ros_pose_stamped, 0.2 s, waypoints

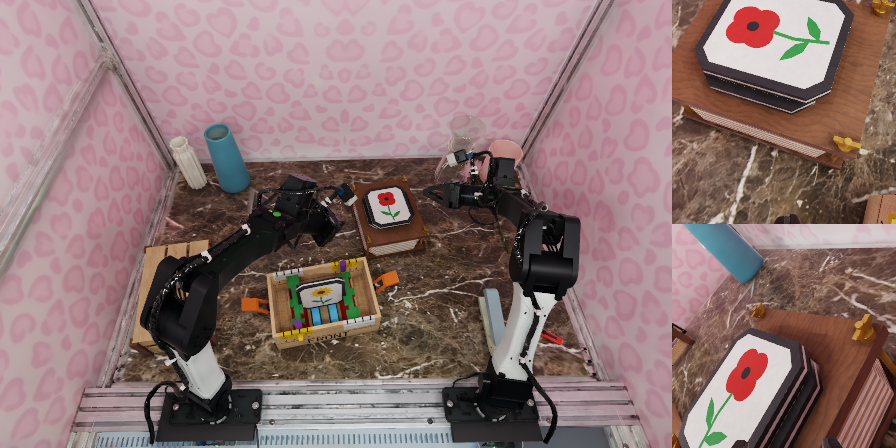R 501 -222 134, 39 88 -29, 62 -48 -62, 34. L 386 20 160, 40 -63 -67, -87 -49 -5, 2. Camera -136 20 940, 55 1 -83, -1 -100 -2
right_pose: {position: {x: 0.5012, y: -0.2220, z: 0.1335}, orientation: {x: -0.783, y: -0.180, z: -0.356, w: 0.477}}
right_gripper: {position: 0.0338}
left_pose: {position: {x: 0.3861, y: 0.0202, z: 0.1597}, orientation: {x: 0.784, y: -0.470, z: 0.362, w: 0.183}}
left_gripper: {position: 0.0020}

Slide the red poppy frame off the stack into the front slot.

right_pose: {position: {x: 0.5090, y: -0.2280, z: 0.1518}, orientation: {x: -0.767, y: -0.128, z: -0.354, w: 0.519}}
right_gripper: {position: 0.0337}
left_pose: {position: {x: 0.4365, y: 0.0017, z: 0.1655}, orientation: {x: 0.775, y: -0.401, z: 0.443, w: 0.205}}
left_gripper: {position: 0.0018}
